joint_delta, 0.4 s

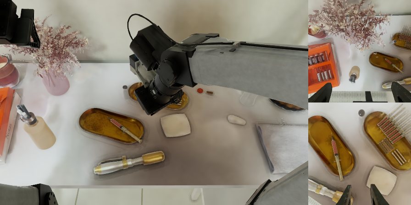R joints 42 88 64 -41 2 6, 272 5 125, 33 25 -91, 58 -81 -1, 31. L joints 13 77 98 -83 5 12, 277 278 315, 47 2 -88, 0 -100 -2, 92. Camera -81 -2 573, 62 0 -78, 0 -100 0

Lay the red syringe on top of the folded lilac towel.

R551583513565501493499
